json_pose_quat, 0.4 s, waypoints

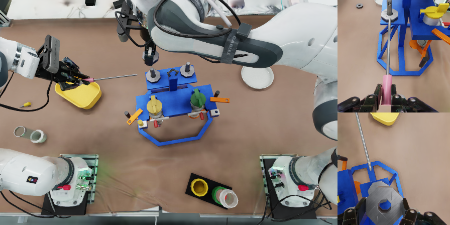R 396 107 391, 4 16 -99, 100 -9 2, 58. L 332 367 331, 10 -59 -80, -99 -16 0, 16. Camera -14 30 934, 33 2 -94, 0 -100 -2
{"right": {"position": [0.396, 0.107, 0.391], "rotation": [0.048, -0.736, -0.672, -0.068], "gripper": 0.058}, "left": {"position": [0.332, 0.367, 0.331], "rotation": [0.204, 0.723, -0.614, 0.242], "gripper": 0.016}}

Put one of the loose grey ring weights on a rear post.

{"right": {"position": [0.376, 0.107, 0.382], "rotation": [0.062, -0.708, -0.701, -0.064], "gripper": 0.018}, "left": {"rotation": [0.205, 0.722, -0.614, 0.242], "gripper": 0.000}}
